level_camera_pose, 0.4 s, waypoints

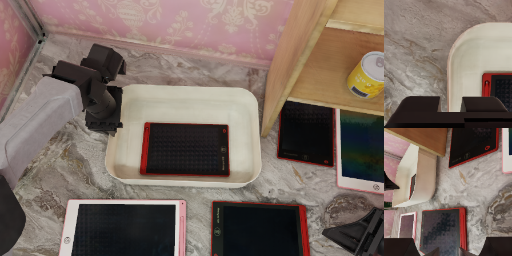R 297 706 81, -63 51 59, 63 78 -1, 29. L -192 711 318, 0 97 24, 100 0 -4, 3. Camera 775, 0 91 42, 100 -1 0
R574676270437551559563578499029 L452678329500597524600500496003

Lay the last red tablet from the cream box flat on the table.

R566669282457566561578561488030 L452678329500597523600501496000
